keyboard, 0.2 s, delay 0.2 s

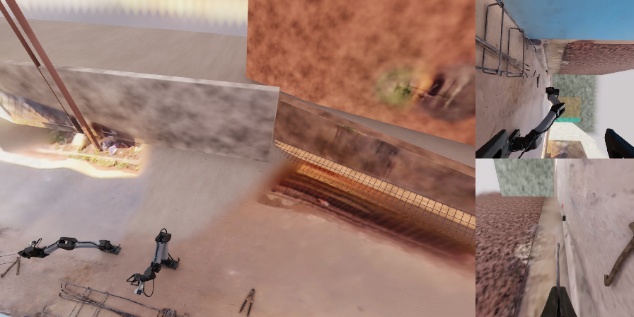R -2011 2099 846, -100 6 7, 6 100 1, 4. L -882 2033 583, -96 1 -26, -1 -100 -3, 92. Camera 2292, 0 71 70, 100 0 0

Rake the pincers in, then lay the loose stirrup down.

R> a1 f18 l1 x4
